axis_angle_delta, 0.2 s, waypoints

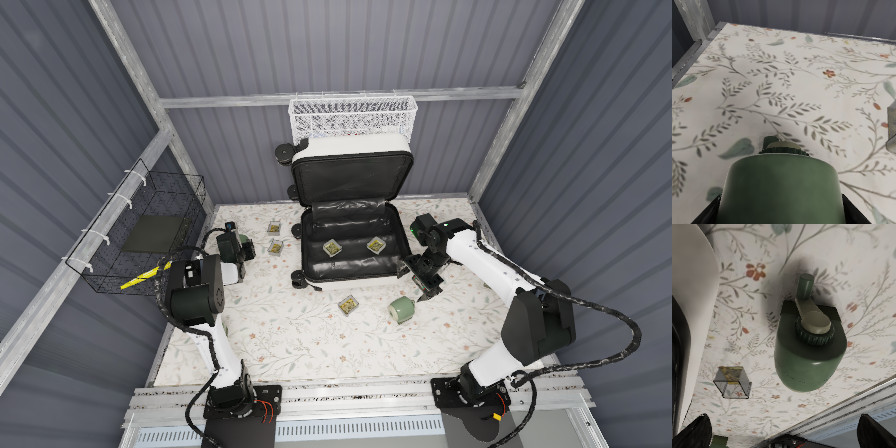R 250 -170 131, -9 28 -95, -86 -50 -7, 86. L 494 396 48, 84 18 -51, 21 -98 1, 63. Camera -124 49 873, 65 -1 -76, -4 -100 -2

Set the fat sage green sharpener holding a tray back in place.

right position: -1.9 -1.1 -0.7; rotation: 0.17 0.73 -0.66 6.1; gripper: 8.6
left position: 0.2 0.1 -0.2; rotation: -0.14 -0.81 -0.57 1.3; gripper: 5.3
